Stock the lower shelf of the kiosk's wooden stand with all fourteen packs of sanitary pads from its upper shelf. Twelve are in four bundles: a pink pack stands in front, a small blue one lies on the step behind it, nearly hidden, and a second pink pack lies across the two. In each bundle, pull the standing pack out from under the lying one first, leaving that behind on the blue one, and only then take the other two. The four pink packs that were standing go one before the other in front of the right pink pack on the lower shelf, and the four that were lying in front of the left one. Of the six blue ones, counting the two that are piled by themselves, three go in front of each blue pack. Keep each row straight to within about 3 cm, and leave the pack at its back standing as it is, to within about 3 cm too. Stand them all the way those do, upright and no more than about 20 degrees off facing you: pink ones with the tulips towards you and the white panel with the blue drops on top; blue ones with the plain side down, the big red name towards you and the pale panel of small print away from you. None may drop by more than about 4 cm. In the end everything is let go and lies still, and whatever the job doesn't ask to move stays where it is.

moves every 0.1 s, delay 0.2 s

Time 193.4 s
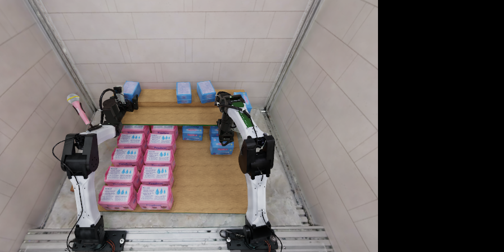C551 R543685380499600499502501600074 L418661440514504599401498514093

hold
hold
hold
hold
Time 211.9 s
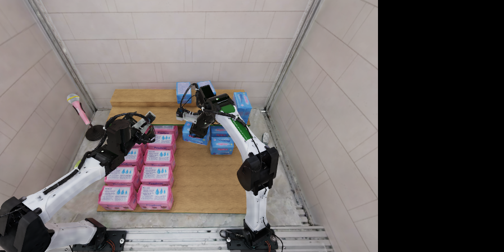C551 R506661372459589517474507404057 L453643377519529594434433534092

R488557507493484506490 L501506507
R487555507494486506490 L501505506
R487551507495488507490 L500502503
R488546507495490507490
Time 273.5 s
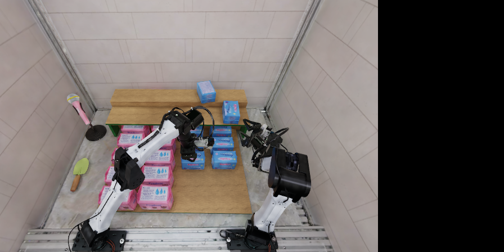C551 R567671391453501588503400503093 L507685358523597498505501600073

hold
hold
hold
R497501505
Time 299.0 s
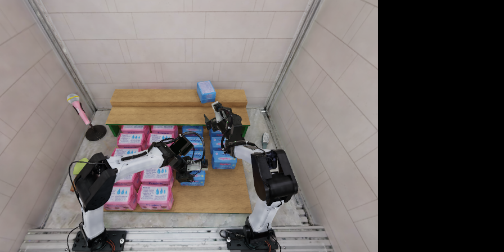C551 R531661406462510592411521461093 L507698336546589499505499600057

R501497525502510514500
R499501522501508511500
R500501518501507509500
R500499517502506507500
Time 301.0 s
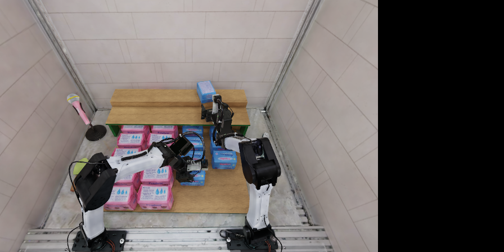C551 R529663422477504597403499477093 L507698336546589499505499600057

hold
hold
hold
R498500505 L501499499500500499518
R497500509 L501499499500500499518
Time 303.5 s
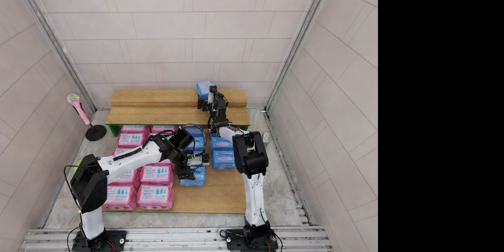C551 R525661438477501597403498477093 L507686337547588499505499600073

R501501500 L499497498
hold
hold
hold
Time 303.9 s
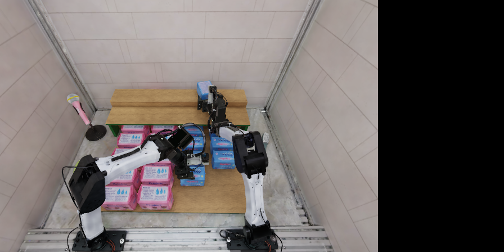C551 R525662438477503597403498477093 L507685336547588499505499600073

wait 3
R501499500500500500460 L497498503499498500520
R501499500500500500460 L494496506498497500520
R500499500500500500460 L487489513497493499510
R500499500500500500460 L481482521496490498500
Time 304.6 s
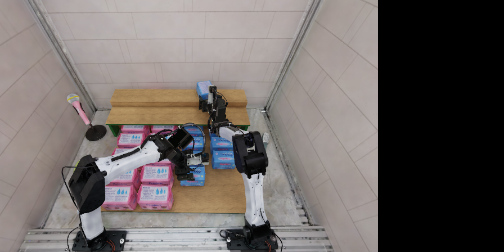C551 R525662438477503597403498477074 L507685336547588498504500600087

R500498500500500500460 L476479526495488497500
R500497500500500500460 L475478526494487496500
R500489499 L475481524494487497500
R500481498 L475484523493487497500
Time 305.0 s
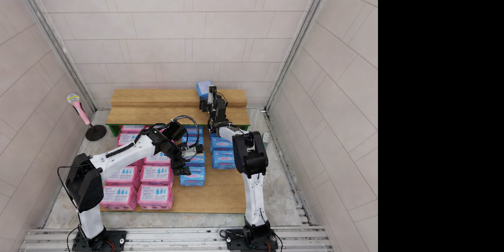C551 R525662438477503597403498477071 L501680343549587500493503600092

R501471495500500499490 L475485523493487497500
R501462492501500497490 L474486523493487497500
R500459486501501493490 L474488523493487497500
R499457482502501489490 L475489521493488497500
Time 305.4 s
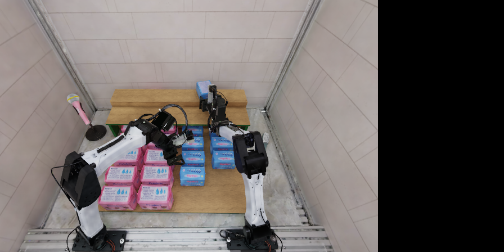C551 R525662438477506597403499477071 L492675352552585503479509597092

R494455477503501485490 L475490520492488497500
R490457472504501482490 L476491519492488497500
R483463466502502478490 L476493519491487497500
R481470462501502475490 L476496518490487497500
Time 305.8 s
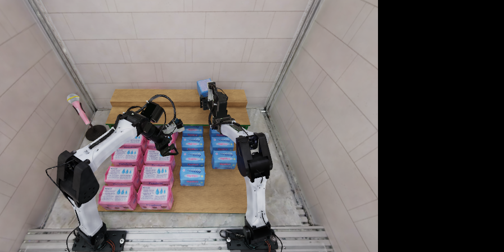C551 R525655435478511597403508477071 L484669360555584507465515593092

R480476460500503473490 L475498518490487498500
R482479459499503472490 L475499519490487498500
R484482459499504472490 L475501520490487498500
R486485459499504471490 L475502521489487497500
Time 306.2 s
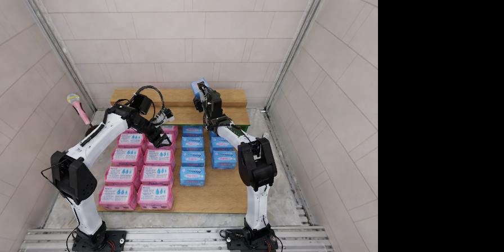C551 R517649425480517597408530476071 L475663367557581511453521586092

R488488459499505471490 L474503523490487497500
R490491460499505471490 L473504524490487496500
R492494460498505471490 L472504524490487496500
R494495461498504472490 L472504524491487496500
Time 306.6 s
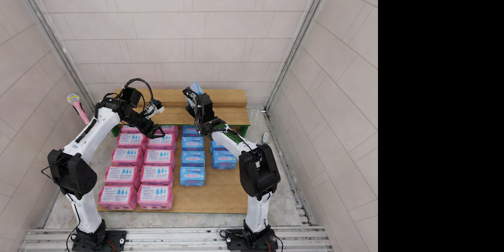C551 R510648413485524596420554474071 L466659374558580515442527577092

R495496460498504472490 L472505524491487496500
R496497460498504472490 L472505524491487496500
R495498459499504472490 L474505523491487495500
R496499459499504472490 L476504521491487495500
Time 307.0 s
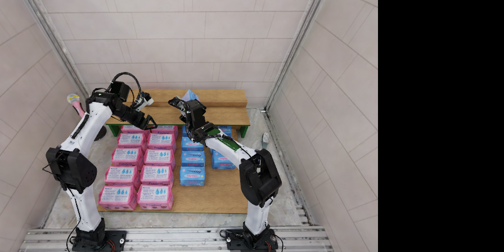C551 R504650402493532595438573471071 L457655382559578521433533566092

R497500459499504472490 L483503515490487495500
R498499459499504472490 L489501512490487495500
R499498460499504472490 L501498503488488495500
R500498460499504472490 L509497498487489496500
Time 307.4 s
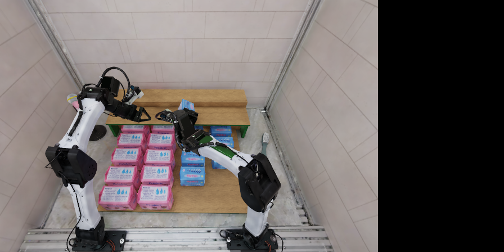C551 R498654391501536593461586467071 L449652389560576526426539555092

R500498462500504472490 L519497491487490497500
R501499464500504472490 L526499485487492498500
R500500467501504471490 L532502480486493499500
R499502470501505470490 L530497478489493501500
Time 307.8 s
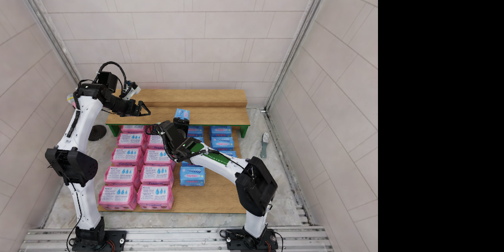C551 R494656379510537592486592464071 L451646387561575527423547543092

R497504473501505470490 L526493477491493502500
R494506475500504469490 L524489476493493502500
R495505476501504470490 L524490475493493502500
R496503477502503471490 L525494476493493503500
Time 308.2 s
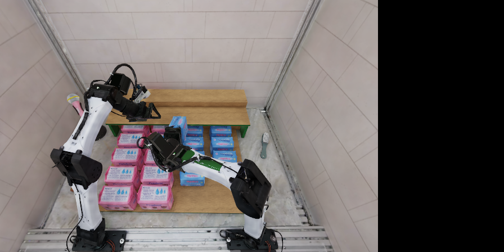C551 R490658370519534592511592463071 L463646380561576519423553534092

R499500480502503474490 L524502478492493504500
R502498484503503478490 L520509482492493505500
R504495488503503482490 L514513487492493505500
R505494491504503486490 L509517494494494505500
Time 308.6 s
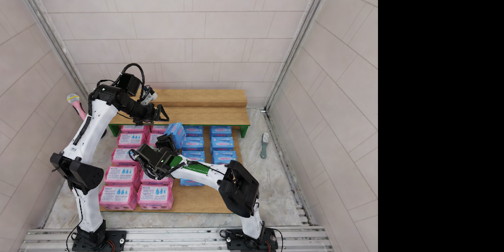C551 R486662364526530592533586462071 L473642371561577516422556528092

R504493493504503489490 L506518500496495505500
R503493494504502491490 L505517502498496504500
R503494495503502492490 L506514504500497504500
R503494495503502493490 L506512505500497503500
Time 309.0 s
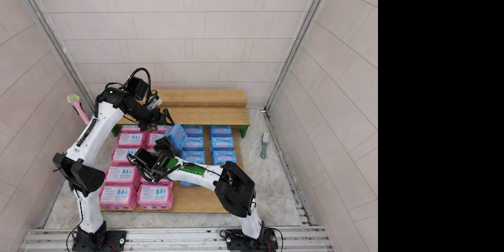C551 R486662362529527592541583462071 L477645367559580512420556521092

R503494495503502493490 L504509506501498503500
R503494495503502494490 L503511507502498503500
R503493495503502495490 L504513507502498503500
R503493496504502495490 L504514507501499503500
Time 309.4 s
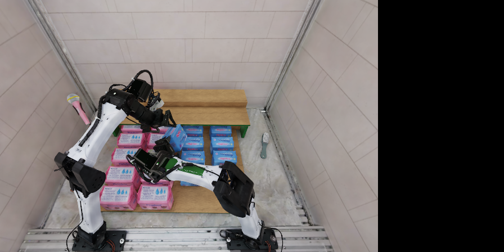C551 R486662361530527592544581462071 L478647367558581512419556518092

R503493496504502496490 L503509506502499503500
R502495497503502497490 L501506507503499502500
R502497498502501498490 L501507506503499502500
R501499500 L501507506502500503500
